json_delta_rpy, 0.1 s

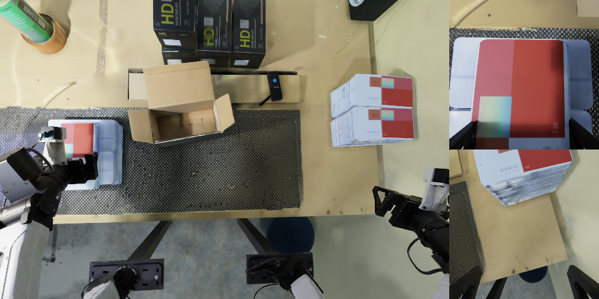R 238 -456 215, 47 -12 -88, -26 -97 -1, 94. L 348 346 81, 51 1 -86, 2 -100 0, 90. Camera 302 10 769, 9 -9 -99, -1 -100 9

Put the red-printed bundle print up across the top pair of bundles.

{"right": {"grip": 1.00}, "left": {"grip": 0.52}}
